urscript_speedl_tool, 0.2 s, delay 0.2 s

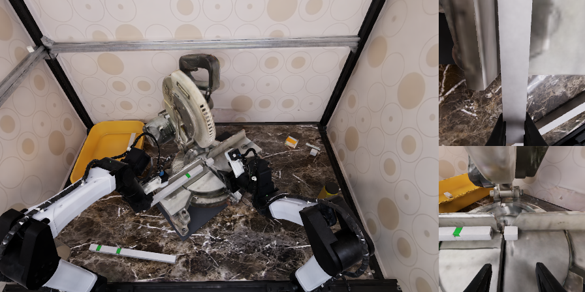R 17 738 510, -62 34 71, 76 3 65, 48. L -260 771 385, 9 99 8, 66 0 -75, 20. Camera 882, -1 77 64, 100 1 0

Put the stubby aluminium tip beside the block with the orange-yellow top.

speedl(in_tool([-0.027, -0.004, 0.011, -0.01, -0.07, 0.00]), a=5) # right
rq_move(128) # right
speedl(in_tool([-0.004, 0.000, -0.003, -0.01, 0.01, 0.00]), a=5) # left
rq_move(255) # left
